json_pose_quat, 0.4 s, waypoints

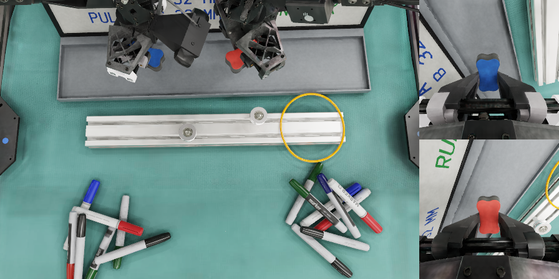R 151 -62 80, -1 -1 -100, -85 -52 1, 30. L 152 126 82, 0 3 -100, -94 33 1, 28. Camera -130 1 681, 20 0 -98, 0 -100 -1
{"right": {"position": [0.151, -0.062, 0.080], "rotation": [0.008, 0.873, -0.488, -0.001], "gripper": 0.030}, "left": {"position": [0.152, 0.126, 0.082], "rotation": [0.009, -0.579, 0.815, 0.012], "gripper": 0.028}}

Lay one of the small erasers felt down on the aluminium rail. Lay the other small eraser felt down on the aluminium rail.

{"right": {"rotation": [0.008, 0.873, -0.487, -0.001], "gripper": 0.000}, "left": {"position": [0.084, 0.162, 0.108], "rotation": [0.004, -0.646, 0.763, 0.009], "gripper": 0.000}}
